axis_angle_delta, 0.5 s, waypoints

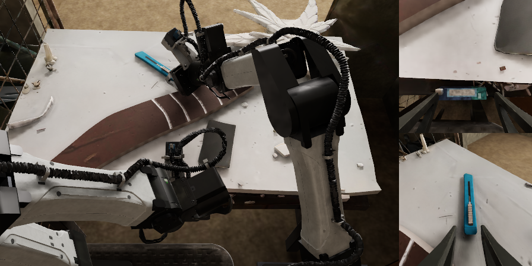R 493 67 21, 49 61 -63, 77 -64 -3, 41. L 164 48 9, 50 1 -87, 3 -100 1, 94. Camera -117 4 692, 54 0 -84, 2 -100 2

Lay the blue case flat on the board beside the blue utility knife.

right position: -1.6 -3.8 8.7; rotation: -0.02 -0.12 -0.99 12.3; gripper: 4.2
left position: -0.5 0.7 -1.5; rotation: 0.87 0.48 0.10 1.2; gripper: 9.4
